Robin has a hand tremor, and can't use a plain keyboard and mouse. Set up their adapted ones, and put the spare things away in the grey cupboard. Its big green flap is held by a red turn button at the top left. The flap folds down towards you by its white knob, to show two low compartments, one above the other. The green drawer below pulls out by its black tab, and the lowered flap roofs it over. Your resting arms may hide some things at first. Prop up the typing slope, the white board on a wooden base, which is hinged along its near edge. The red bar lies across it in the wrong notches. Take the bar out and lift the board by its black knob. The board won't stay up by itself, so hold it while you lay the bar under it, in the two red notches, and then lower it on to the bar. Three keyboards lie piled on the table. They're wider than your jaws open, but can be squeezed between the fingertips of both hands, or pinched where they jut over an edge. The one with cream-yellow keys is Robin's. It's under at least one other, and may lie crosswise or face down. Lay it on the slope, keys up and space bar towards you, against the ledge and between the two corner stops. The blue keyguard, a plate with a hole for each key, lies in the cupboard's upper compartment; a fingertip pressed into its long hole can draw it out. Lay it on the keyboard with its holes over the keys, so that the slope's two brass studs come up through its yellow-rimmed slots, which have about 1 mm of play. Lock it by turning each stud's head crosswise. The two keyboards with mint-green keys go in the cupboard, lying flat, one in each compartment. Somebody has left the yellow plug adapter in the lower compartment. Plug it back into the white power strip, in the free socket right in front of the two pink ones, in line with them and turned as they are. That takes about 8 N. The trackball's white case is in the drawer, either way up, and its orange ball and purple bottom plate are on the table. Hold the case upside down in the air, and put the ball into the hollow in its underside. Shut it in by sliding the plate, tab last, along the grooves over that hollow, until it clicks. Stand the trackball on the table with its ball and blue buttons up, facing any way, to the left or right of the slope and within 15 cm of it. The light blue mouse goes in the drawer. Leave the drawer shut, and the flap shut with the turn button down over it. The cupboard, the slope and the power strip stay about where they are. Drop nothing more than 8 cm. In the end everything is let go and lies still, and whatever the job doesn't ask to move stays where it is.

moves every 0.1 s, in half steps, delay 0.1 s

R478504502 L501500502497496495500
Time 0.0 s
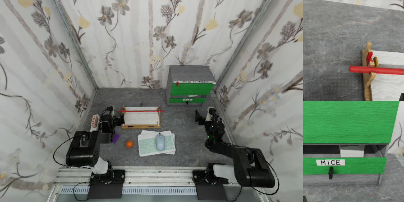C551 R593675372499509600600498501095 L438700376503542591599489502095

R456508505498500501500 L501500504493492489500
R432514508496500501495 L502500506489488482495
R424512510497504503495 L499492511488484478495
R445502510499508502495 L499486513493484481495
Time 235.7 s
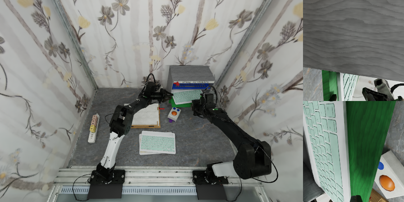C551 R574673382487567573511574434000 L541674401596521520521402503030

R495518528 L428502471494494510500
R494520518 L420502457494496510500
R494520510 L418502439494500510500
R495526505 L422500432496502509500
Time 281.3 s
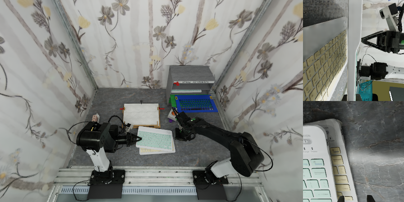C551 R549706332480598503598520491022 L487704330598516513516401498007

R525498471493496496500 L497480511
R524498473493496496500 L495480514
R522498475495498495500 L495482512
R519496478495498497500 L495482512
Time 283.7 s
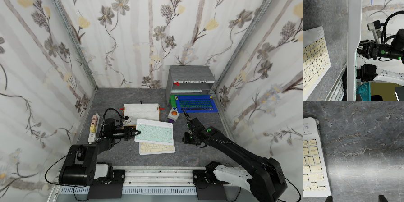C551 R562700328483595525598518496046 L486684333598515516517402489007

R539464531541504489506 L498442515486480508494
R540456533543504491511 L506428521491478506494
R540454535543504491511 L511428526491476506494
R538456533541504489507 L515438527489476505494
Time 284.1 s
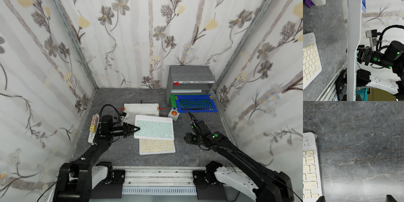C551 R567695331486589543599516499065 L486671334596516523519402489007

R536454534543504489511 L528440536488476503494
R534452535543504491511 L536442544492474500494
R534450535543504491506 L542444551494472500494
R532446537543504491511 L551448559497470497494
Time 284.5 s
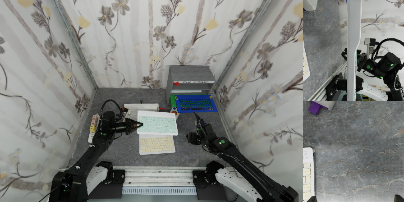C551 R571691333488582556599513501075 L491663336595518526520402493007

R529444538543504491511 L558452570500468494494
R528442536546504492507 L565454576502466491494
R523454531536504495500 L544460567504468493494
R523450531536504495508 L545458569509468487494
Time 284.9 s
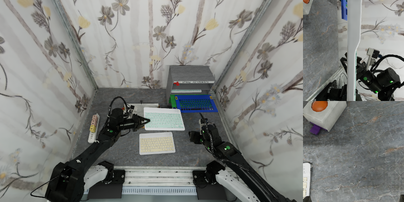C551 R575685335490571569599511503086 L502660341593520530521402499007

R523446531538506494508 L554456571512468484494
R525442533542504493500 L571458574512466482494
R520448528536504495500 L556456562512472484494
R520444530538504496500 L552454565513468480494
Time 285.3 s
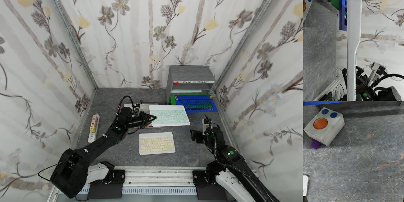C551 R578680338492561579600508504094 L511661346591520536520402502007

R520440530538504496500 L556452570515466478494
R524436529543504497500 L570458577514464474494
R517440526536504497500 L556458562512470476494
R515436527541500498500 L549456560514470474494
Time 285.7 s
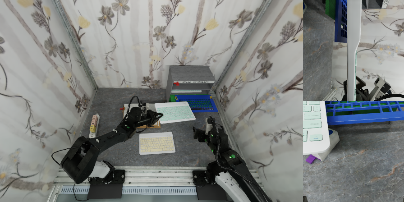C551 R582676340495550586600505502094 L522663352589518542518402504007

R517434526543500497500 L543450561516468473494
R521430525545500498500 L547450562515468471494
R511436520539498498500 L537452546514474476494
R505436519537496499500 L525454541513476478494
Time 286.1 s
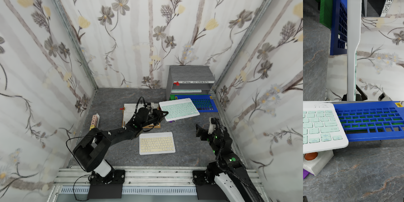C551 R586672342499538592600503500094 L530664358587514548513401505007

R504440515535496499500 L521452540513478478494
R506442515533498500500 L523452539513480480494
R507444513531498500500 L522458536511484480494
R505446511529498499500 L518460530512484482494
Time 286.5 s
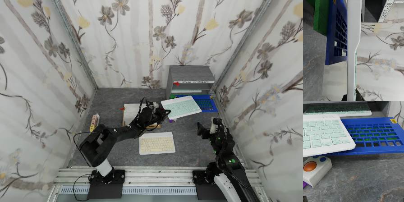C551 R587668344498529596600501501094 L534665361585511551511401504007

R503454510525498500500 L511458526512484482494
R502454508525498500500 L508456521510486483494
R504452509525498500500 L503454518510486483494
R508450508527498499500 L503454518510486485494
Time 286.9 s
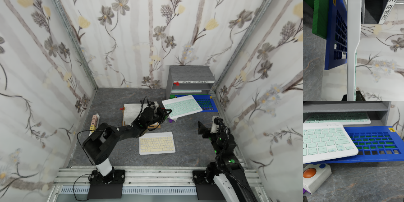C551 R588666345498523597600500502094 L535665363585511552510401504007

R508450506527498499500 L502456516510486485494
R502458506523498500500 L502456516510486485494
R497460503519498501500 L500460516510488485494
R497464503516498500500 L497470513508490490494
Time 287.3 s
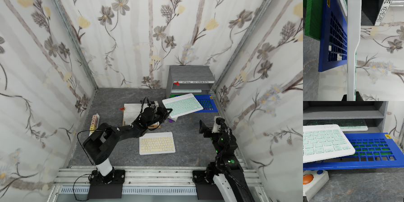C551 R590664346499518598600500502094 L536662363583506555506400502007

R499466502515500500500 L497482511506494492494
R501468502515500500500 L497492505
R500472500513500501500
R500480500508500500500
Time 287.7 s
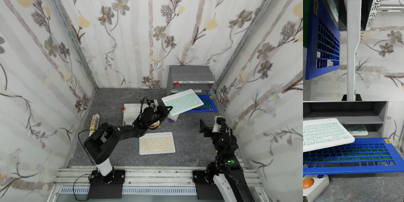C551 R590662346498514599600500502094 L536659365582502558503400499007

R500488500
L499506498
L499506498
L499506498
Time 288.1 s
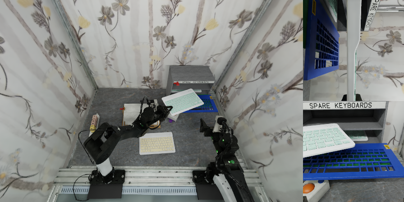C551 R590660346498511599600500502094 L536659365582501558502400499007

L499506498
L500506500
L500504500
L500504500
L517504516
L535504532
L550502547
L552498548
L552496546
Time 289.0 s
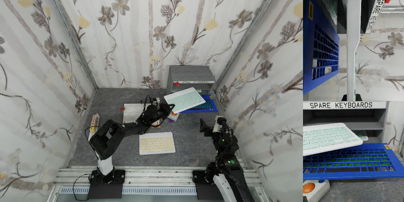C551 R590660346498512599600500502094 L541660371582501558502400499007

L553498546
L555500545
L555506545
R494498510503502505500 L553508544495502503494
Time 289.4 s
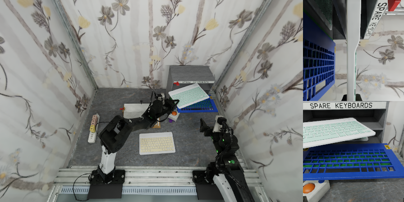C551 R590659346498512599600500502094 L549658379582500558501400497007

R488494518507504511500 L552508546495502503494
R483488531513510517500 L540508549495502503494
R484480539519518524500 L526508553495500503494
R484478556523526531500 L513508550495500503494
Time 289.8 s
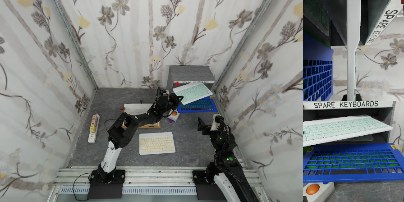C551 R586660349496512599600502504094 L557658387582499557501400497007

R482478565526532537500 L505508550495502503494
R494476549527530532500 L496508540495500503494
R494470547527524526500 L492508541
R492460548528520521500 L494508541
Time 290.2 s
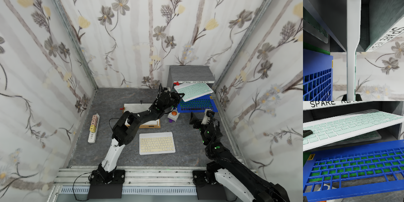C551 R579664360502511599599511496094 L559659393582500557502400498007

R482466548525514518500 L499506537
R475476556516504506500 L496506540
R480478551510498497500 L494506541
R484472548509494494500 L494506541
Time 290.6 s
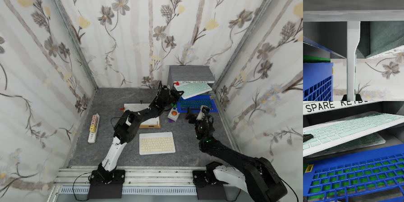C551 R575665369506508599599514493094 L559659399582500557502400498007

R487478530507494494500 L495506528
R490490525501492489500 L496510524
R492494525498492486500 L497512519
R491494529496492486500 L497510521
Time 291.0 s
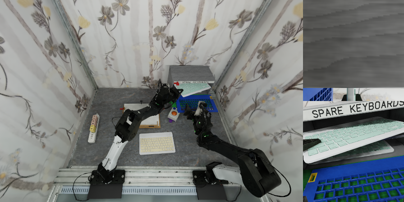C551 R573662375503507600599510496094 L559659403582501557502400498007

R493500520495492489500 L495510520
R494508516493492489500 L492510519
R495510514493492487500 L494508516
R496510518491494488500 L494508516498500501494
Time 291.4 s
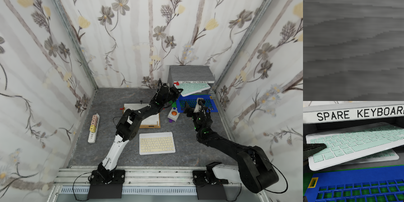C551 R572661378500508600600505499094 L559660405582501557502400499007

R495508514493494489500 L495506514
R498508507494496493500 L494510516
R500510500497498495500 L494510518499500498494
R502510499 L494506516
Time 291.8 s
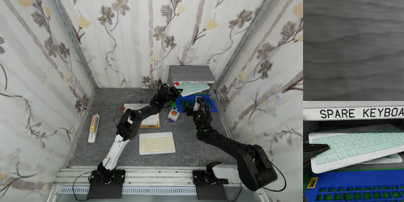C551 R571661381498510599600501502094 L559661406582501557502400499007

R502506499 L493504514
R502506499 L493502512
R502506499 L492502510
R502506499 L492500510
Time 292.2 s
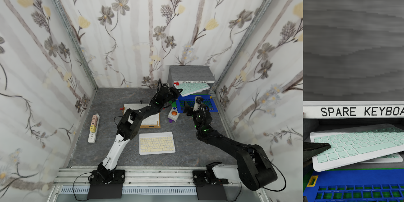C551 R571661381498511599600500502094 L559662407582501557502400499007

R502504499 L492502510
R502504499 L494500510
L496500507
hold
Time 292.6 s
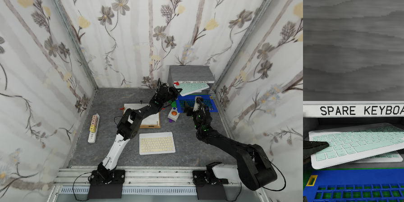C551 R571662381498511599600499502094 L558662408582501557501400499007

hold
hold
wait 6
L501502498500500500539
L501502498500500500539
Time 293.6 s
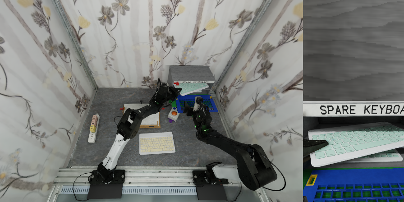C551 R571662381498511599600499502094 L558662408582500557501400499012

L501502498498500501527
L501512498
L501516498495500503500
L501518498495500503500
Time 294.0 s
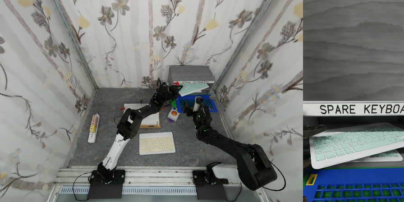C551 R571662381498511599600499502094 L558660408582498557500400497044

L501516498495500503500
L497520497495500503500
L493524496495500503500
L478522485
L464520474
R501500518 L451498463
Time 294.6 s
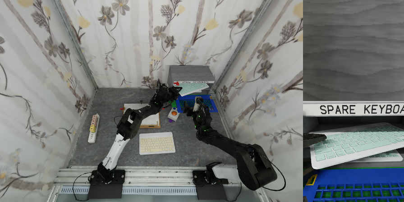C551 R571662381498511599600499502094 L557665407582502557502400500044

R499502537 L441474458
R498500554 L441472458503502503500
R492482562 L446464460506504507500
R491466558509496504500 L442468451504508515500
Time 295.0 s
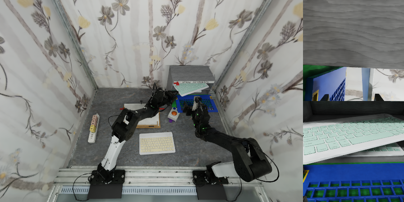C551 R572667385499516599600498501094 L550667401582505557504400504044

R491464552509496504500 L437478440502510524500
R493468535509496504500 L449488449502508522500
R492472531507498502500 L447500448500508525500
R492474531507498502500 L446518444497510528500
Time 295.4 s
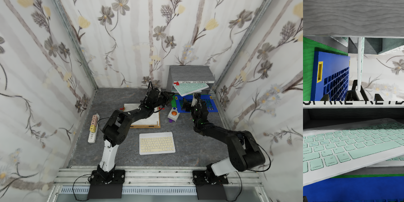C551 R572666392499514599600499501094 L542664394583512554512401503044

R493472535507498502500 L438536436492510533500
R493476537507498502500 L433534435492512533500
R493476537507498502500 L431532433494512533500
R493474537507498502500 L432536431494512533500
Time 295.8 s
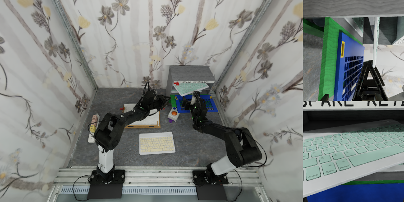C551 R572667396499514599600499501094 L533668385583526549526404507044

R493470537507498502500 L434544430493512535500
R493470537509498502500 L434548429491514536500
R493472537507498502500 L434550430491514536500
R495474535507498502500 L432554429491512536500
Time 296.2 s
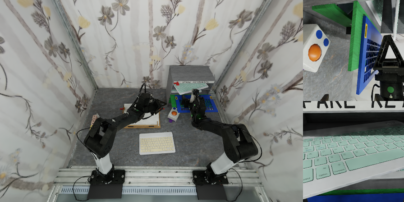C551 R571667401499514599600499502094 L524672376581540544540409508044

R494472533507498502500 L431558427491512536500
R496472532507498502500 L433558427491514536500
R496472530506498500500 L431560427491514536500
R495472528506498500500 L429560428489514536500
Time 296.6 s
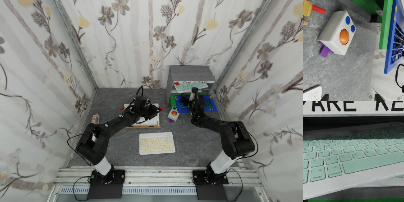C551 R571667404498514599600499502094 L515679366575553538554417510044

R495474526 L431560427489512536500
R495474526 L431562427489512536496
R496474526 L429564428489512538500
R496476526 L426566431489510538500
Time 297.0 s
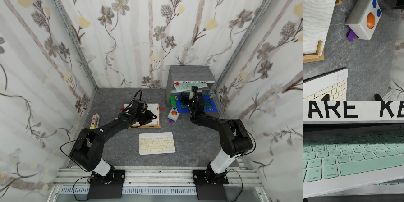C551 R571666407498513599600499502094 L507685357569566530566426510042

R496476526 L424568431489510538500
R496476526 L423568429489510538500
R496476526 L425568429489510538500
R497478521 L428568430489510538500
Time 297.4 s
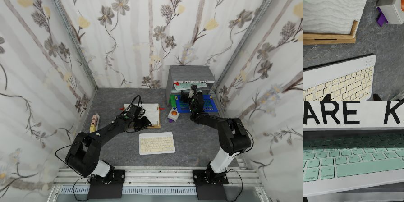C551 R571666410498513599600499503094 L498694348559577524578437509041

R498478515 L428568430489510538500
R499478511 L431566433491510537500
R497478511 L445550446493508529500
R495474497 L455546454493508527500
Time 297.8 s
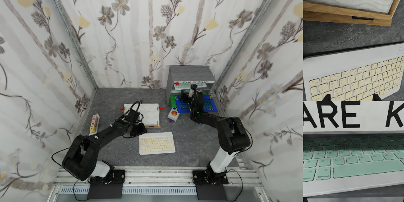C551 R571666411498513599600499503094 L490702339548586518586450508041

R495472487 L461542461494508524500
R494470479 L463544460493508522500
R497470474 L465542460493506520500
R498470469 L472534466494506516500
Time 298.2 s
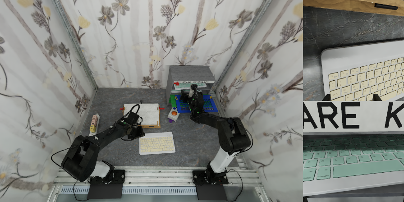C551 R571665410498513599600499503094 L486706336542590516590457507041

R498474469 L480526472493504514500
R496482470 L483522475495504512500
R494486470 L483522475495504512500
R492486471 L483524475495504512500
